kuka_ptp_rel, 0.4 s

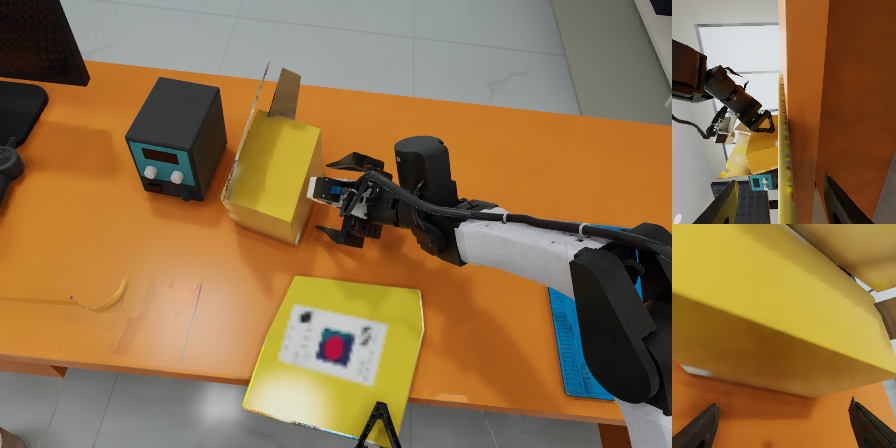R joints 31 137 94 10 -25 -54, 499 -14 61, 44 77 -47, 82 -13 56, 91. L joints -88 155 86 56 -81 79, 182 -96 7, 99 -11 -3, -2 2 -100, 59. Camera 1 1 705, 57 -4 -82, 4 -100 7

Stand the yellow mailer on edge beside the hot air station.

R: PTP_REL {A1 -0.02, A2 2.68, A3 4.61, A4 -2.14, A5 0.00, A6 -0.03}
R: GRIP(91.7)
L: GRIP(59.5)
